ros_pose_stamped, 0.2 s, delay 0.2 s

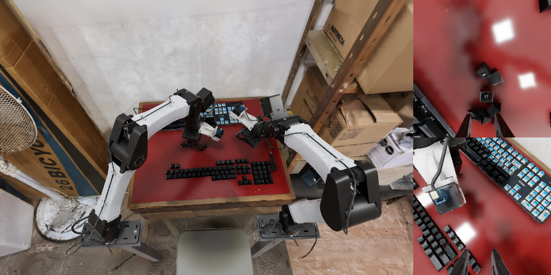R 306 -164 143, 40 51 -76, 78 -63 -1, 27. L 351 7 56, 5 -4 -100, -95 31 -6, 27. Camera -164 -28 853, 54 -1 -84, -4 -100 -1
right_pose: {position: {x: 0.3058, y: -0.1644, z: 0.1428}, orientation: {x: -0.848, y: -0.403, z: -0.309, w: 0.154}}
right_gripper: {position: 0.0270}
left_pose: {position: {x: 0.3514, y: 0.0071, z: 0.0558}, orientation: {x: -0.586, y: 0.809, z: -0.033, w: 0.008}}
left_gripper: {position: 0.0267}

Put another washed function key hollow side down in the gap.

right_pose: {position: {x: 0.3085, y: -0.1650, z: 0.1411}, orientation: {x: -0.848, y: -0.402, z: -0.310, w: 0.152}}
right_gripper: {position: 0.0258}
left_pose: {position: {x: 0.3497, y: 0.0075, z: 0.0526}, orientation: {x: -0.584, y: 0.811, z: -0.029, w: 0.007}}
left_gripper: {position: 0.0280}
